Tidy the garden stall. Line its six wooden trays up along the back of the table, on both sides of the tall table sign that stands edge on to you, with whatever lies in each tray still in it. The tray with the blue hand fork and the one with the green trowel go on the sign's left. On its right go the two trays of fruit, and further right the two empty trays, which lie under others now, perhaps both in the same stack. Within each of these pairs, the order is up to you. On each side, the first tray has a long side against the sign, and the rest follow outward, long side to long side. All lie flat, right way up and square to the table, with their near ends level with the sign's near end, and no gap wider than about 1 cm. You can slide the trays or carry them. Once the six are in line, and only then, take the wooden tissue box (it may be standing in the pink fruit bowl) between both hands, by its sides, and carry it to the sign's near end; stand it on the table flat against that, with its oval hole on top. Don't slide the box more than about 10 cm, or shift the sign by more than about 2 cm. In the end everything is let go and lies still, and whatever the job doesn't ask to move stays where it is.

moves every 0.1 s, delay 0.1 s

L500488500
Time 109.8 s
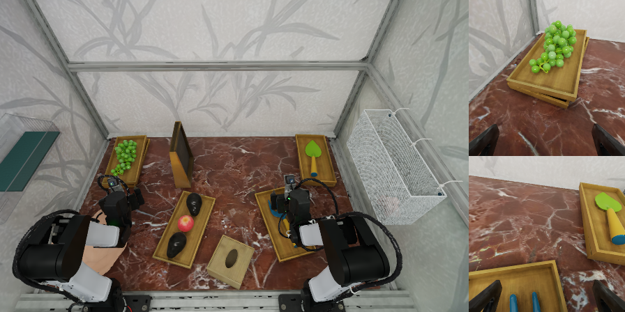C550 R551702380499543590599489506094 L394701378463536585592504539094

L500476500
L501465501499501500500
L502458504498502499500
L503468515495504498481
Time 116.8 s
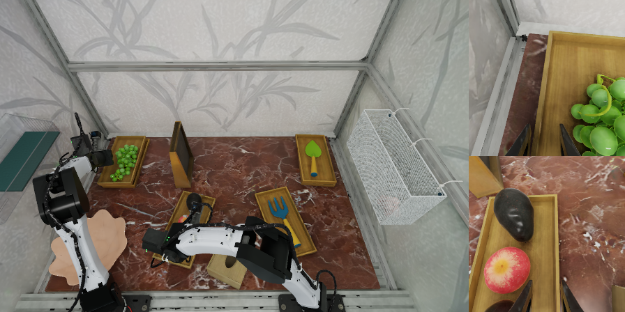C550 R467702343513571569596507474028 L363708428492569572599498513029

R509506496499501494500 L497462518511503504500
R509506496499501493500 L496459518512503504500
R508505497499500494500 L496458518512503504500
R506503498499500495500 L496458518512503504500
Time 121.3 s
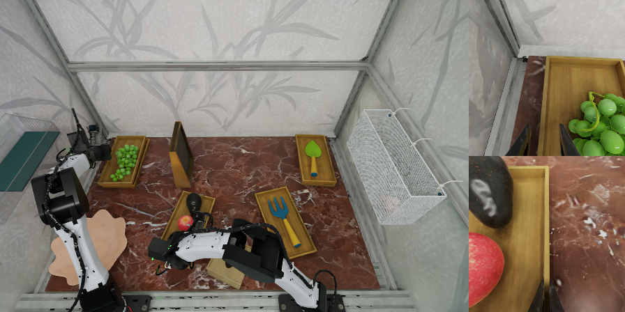C550 R470716342518572567596501473005 L362700433494561579600499509029

hold
hold
R499485502501500501496 L499508498500504501500
R499472503502500501496 L497514496501508501500
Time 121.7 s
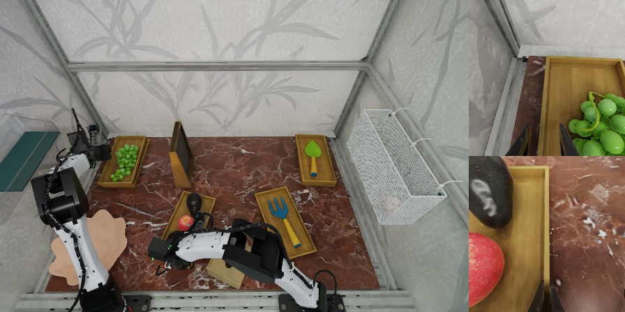C550 R470716342519572567596501473005 L362700433494561579600499508029

R498460503503501502496 L496525495501508501500
R497448504504501504496 L496535495500506501500
R499439500505501506496 L500540496499504501500
R504432496505502507496 L504537498499504500500
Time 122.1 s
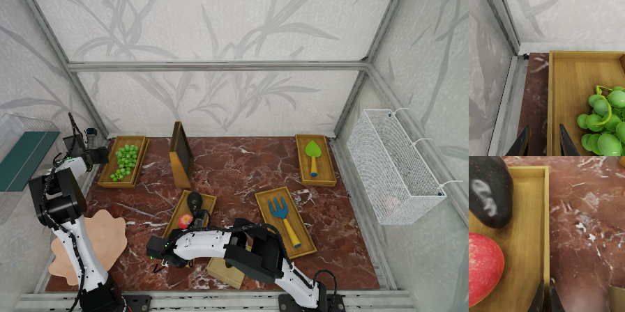C550 R471711342522572566596496473005 L359704431497561579600499504029

R510427494505502507496 L505523500500503501500
R514426493505501507496 L503512501
R516434501505500507496 L503507501
R517441509505500507496 L503507500
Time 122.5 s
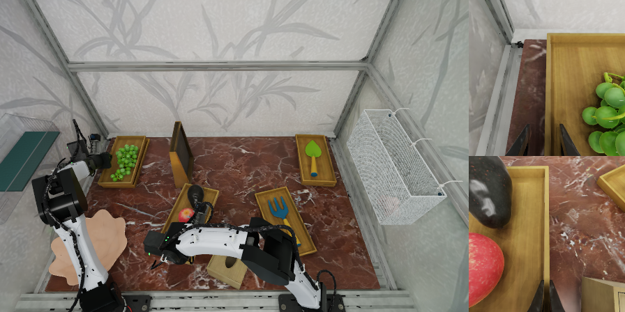C550 R475696340522572566596497472005 L360710431499562579600499503029

R518450525505498507496 L503508500
R519457537505497506496 L503508500
R522464554505495505496 L503507500
R520470563506494506496 L503507500
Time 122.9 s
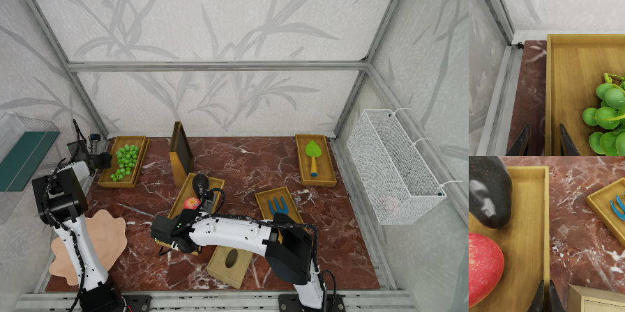C550 R482685346520572567596499472005 L360710431498561579600499503029

R515476567506491507496 L503507499
R509480568506489508496 L503507499
R503483568506487509496 L503505500
R498484569507485510496 L502503500
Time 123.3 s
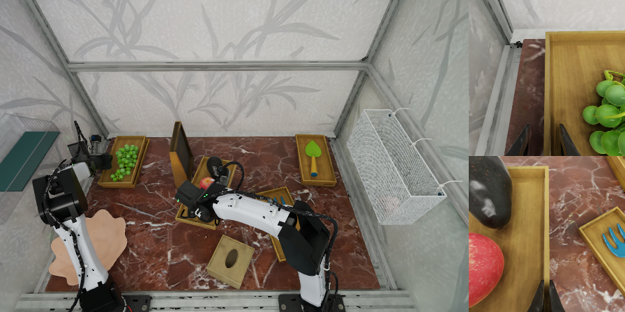C550 R493685366522571566596495474005 L360712430499561579600500502029

R494486571508485511496
R491489572509485511496
R486496574509485510496
R482501576508485509496
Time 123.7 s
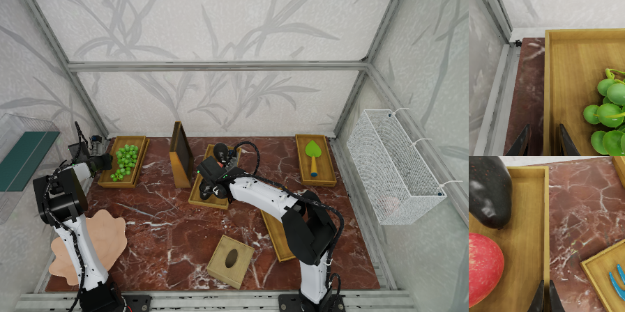C550 R500687385516572567598496481005 L360712430499561579600500502029

R477499578509485510496
R475492580511485512496
R472490579512486513496
R470492579513487512496
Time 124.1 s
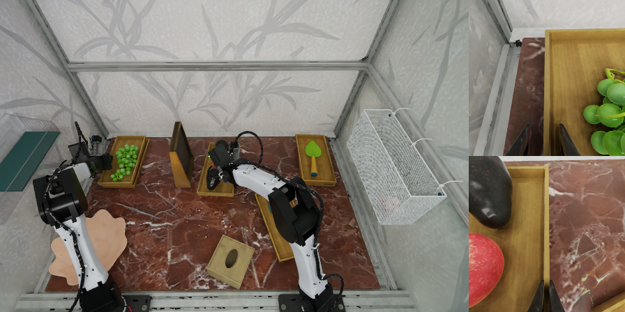C550 R502698404513575565599493489005 L360712430499561579600500502029

R469501569512489511496
R469509559511490510496
R469512541509491509496
R468509531508493509496
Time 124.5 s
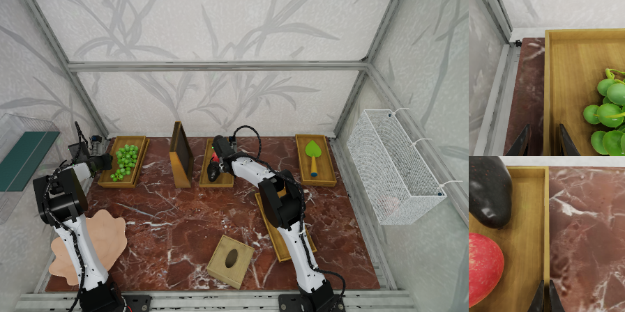C550 R500710420509575565600494494005 L360712430499561579600500502029

R467502521508494509496
R467505512505494507496
R468505506503494506496
R469505503502494505496
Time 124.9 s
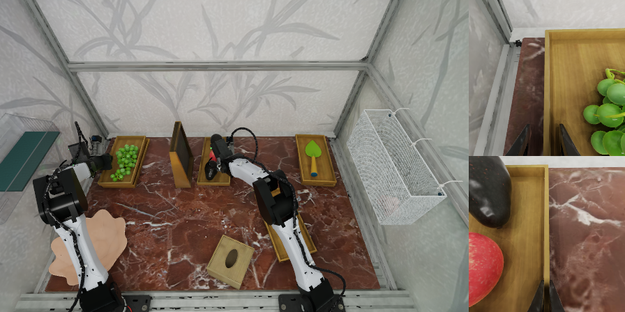C550 R496714426506573568600497494005 L360712430499561579600500502029

R474503501502494504496
R480501500501494503496
R483501501501494503496
R484501501501494503496
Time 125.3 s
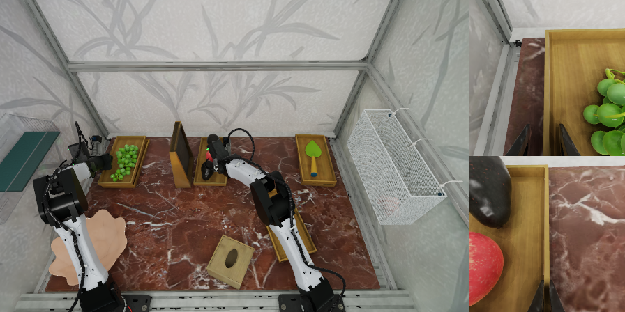C550 R493715426505573569600498495005 L360712430499561579600500502029

R484501501501494502496
R484501501501494502496
R485500501501495502496
R488500500501495502496
R492500500501497501496
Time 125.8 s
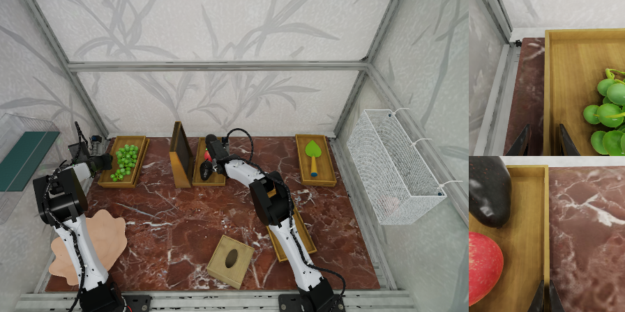C550 R490715426502573569600500498005 L360712430499561579600500502029

R496499501
hold
R501499502
R502499502
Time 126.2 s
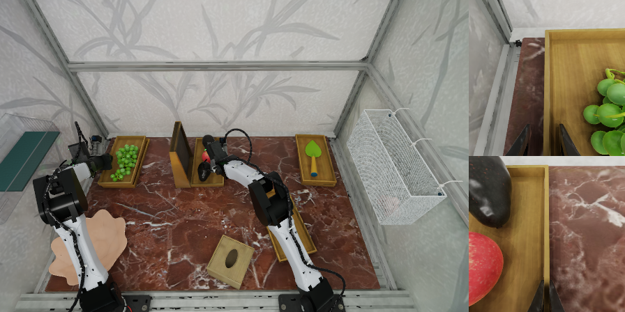C550 R488715426499573569600500500005 L360712430499561579600500502029

R502499501
R502498502
R502499501
R502499501
R502499501
R502499501
R502499501
R502499501
R501499501
R502499501
R502499501
R502499501
R502499501
R502499501
R502499501501501500536 L500500500500500500472
R502499501501501500536 L500500500500500500472
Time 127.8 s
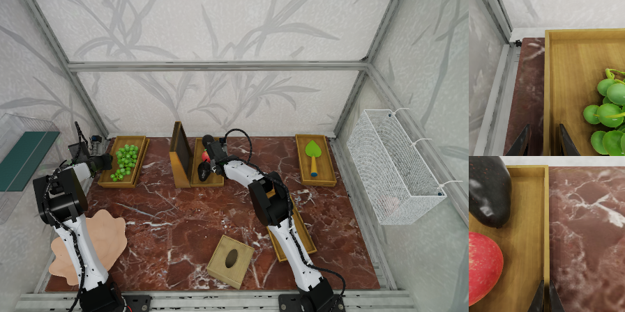C550 R488716426500572569600500500010 L360712430499561579600500501020

R501499500500500501525 L499499500500500500490
hold
hold
R499499499
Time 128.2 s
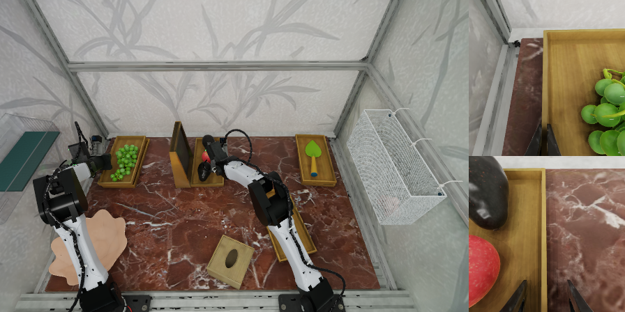C550 R489716426501571570600500499040 L361712430499561579600499501005

R499488497498499500500 L499475503501499500496
R499476496497499500500 L499450505503499500496
R497461495498496501500 L500435499504497500496
R494447496500493502500 L501423494506495501496
R488441485503483503488 L507416478509491502496
R483436476505474504488 L513416464511487503496
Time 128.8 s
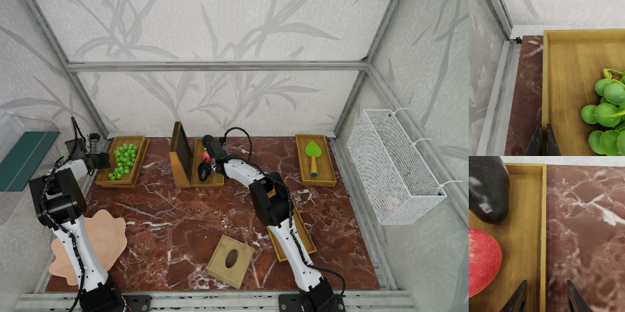C550 R489713424500574567600498503037 L361706427498565576600498504005

R481442460505463504493 L522425448510486502496
R476451452506456505500 L525430446512485502496
R474463445505452505500 L524437444512486503496
R473471443505450505500 L521441443513486503496
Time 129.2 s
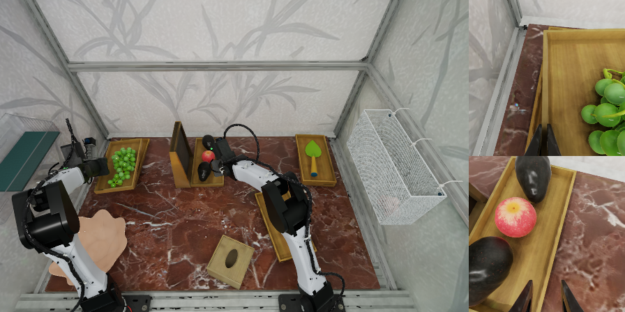C550 R487703410479575563594498533028 L370695405490568573599498515005

R473474442505449506500 L520444443513487503496
R474474440505448506500 L521448441512489502496
R475474438504448506500 L525456439510491502496
R477475436504448506500 L528465436509492501496
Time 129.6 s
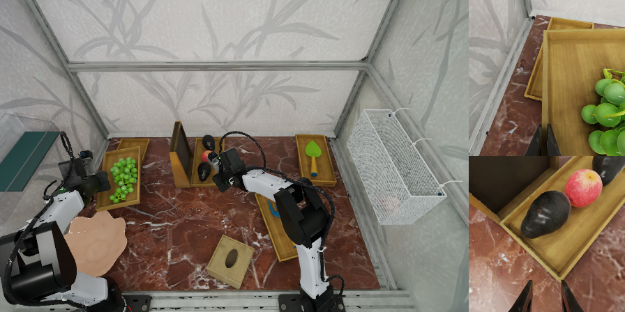C550 R482701391453576546569500572028 L379685382481565573597500525006

R481479435502450506500 L534476437507494500496
R484484432500452505500 L538484438506496500496
R487487438499458504500 L546492449507499499496
R489488444498463504500 L551498458508501499496
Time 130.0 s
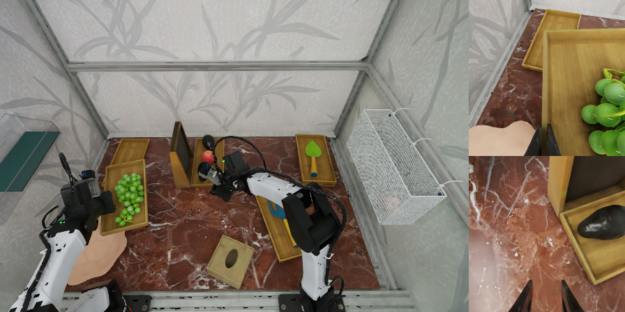C550 R477698375436573523532499595028 L393681359480563575597500525006

R492487455498471504500 L560505476509506497496
R492486462498477504500 L564508490511509496496
R492485472498485504500 L566510507512515495496
R493483480498490504500 L567508520514519494496
